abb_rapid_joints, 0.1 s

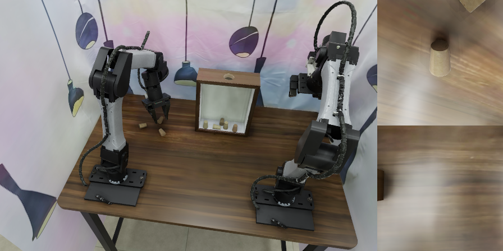R joints -11 66 82 -80 -6 -10, 236 -319 273, 45 1 -89, 2 -100 -1, 91. L joints -14 104 74 -77 18 -48, 237 178 87, -34 -24 -91, 60 -80 -2, 43. Camera -491 -33 860, 67 9 -73, 14 -99 0
T_ROB_R: MoveAbsJ [-10.8,66.2,82.2,-80.0,-5.5,-10.5], vmax, fine, tool0;
T_ROB_R: g_MoveTo 91.3;
T_ROB_L: MoveAbsJ [-13.8,103.5,74.0,-77.4,18.1,-48.0], vmax, fine, tool0;
T_ROB_L: g_MoveTo 42.7;

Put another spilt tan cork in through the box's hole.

T_ROB_R: g_MoveTo 91.9;
T_ROB_L: MoveAbsJ [-13.9,104.4,71.0,-72.8,17.8,-47.5], vmax, fine, tool0;
T_ROB_L: g_MoveTo 43.3;
